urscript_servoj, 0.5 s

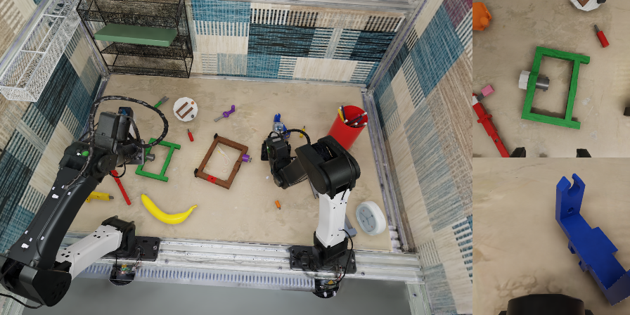R joints 28 114 38 47 23 13, 420 -153 23, 88 4 -47, 4 -100 -1, 42. L joints -15 51 57 -59 -9 -12, 236 272 222, 61 0 -79, 1 -100 1, 32. Camera -184 -28 946, 49 1 -87, 6 -100 2
servoj([0.4866, 1.9911, 0.6574, 0.8240, 0.3942, 0.2264]) # right
rq_move(136) # right
servoj([-0.2634, 0.8831, 0.9910, -1.0243, -0.1556, -0.2175]) # left
rq_move(163) # left

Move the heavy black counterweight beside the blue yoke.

servoj([0.4901, 1.9928, 0.6545, 0.8195, 0.3956, 0.2280]) # right
rq_move(78) # right
rq_move(161) # left
